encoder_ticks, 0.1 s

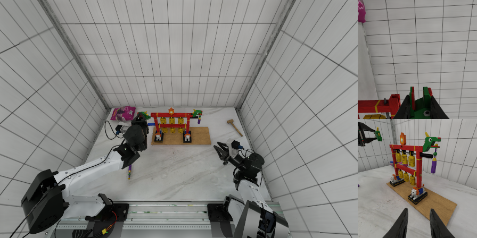R joints -27 61 11 46 -69 -3, 277 -265 184, 74 67 -4, 67 -74 -1, 30. L joints -40 80 50 30 -51 -88, 392 143 300, 98 18 -1, 1 -3 100, 28. Camera -47 -62 794, 64 1 -77, 0 -100 -1
1740,2741,2175,2569,1264,2011,30,1593,2962,2622,2395,1472,1042,28

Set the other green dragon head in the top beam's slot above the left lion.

1740,2741,2175,2569,1264,2011,30,1590,2962,2610,2427,1469,1038,14
